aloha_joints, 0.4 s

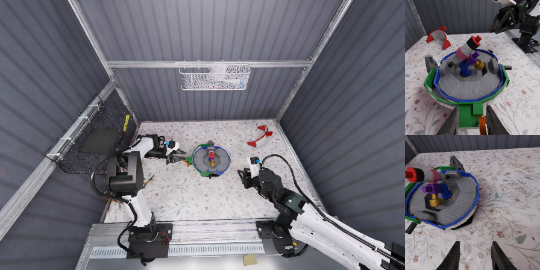R joints 40 43 23 -11 13 20, 238 -150 142, 78 38 -49, 32 -93 -20, 37. L joints 2 111 76 -68 75 105, 329 155 151, -2 -96 -27, -100 2 -3, 29. Camera -59 56 792, 64 -1 -77, -2 -100 -1
[0.040, 1.930, 1.318, -1.187, 1.313, 1.834, 0.33, 0.695, 0.745, 0.398, -0.187, 0.225, 0.356, 0.41]

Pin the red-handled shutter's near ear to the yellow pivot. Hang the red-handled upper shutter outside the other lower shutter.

[-0.039, 1.849, 1.464, -1.385, 1.216, 1.754, 0.33, 0.494, 0.814, 0.363, -0.045, 0.185, 0.453, 0.40]
